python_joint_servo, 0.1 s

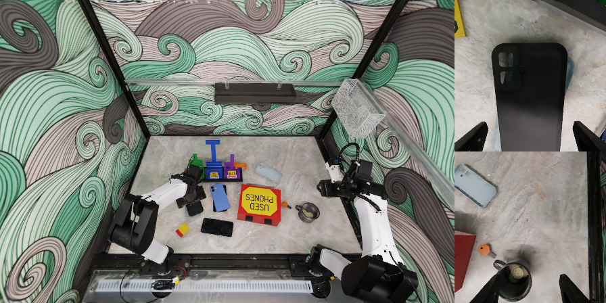R joints -20 65 59 -55 -12 -20, 266 -366 191, 52 3 -85, 6 -100 0, 59. L joints -20 89 50 -41 -7 -44, 272 227 44, 20 7 -98, 41 -91 2, 89. Camera -120 60 894, 64 0 -77, 0 -100 1
right.servo_j([-0.348, 1.128, 1.022, -0.962, -0.206, -0.355])
right.gripper.move(0.059)
left.servo_j([-0.348, 1.556, 0.864, -0.719, -0.129, -0.769])
left.gripper.move(0.089)

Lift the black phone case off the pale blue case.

right.gripper.move(0.060)
left.servo_j([-0.348, 1.604, 0.845, -0.655, -0.148, -0.767])
left.gripper.move(0.090)
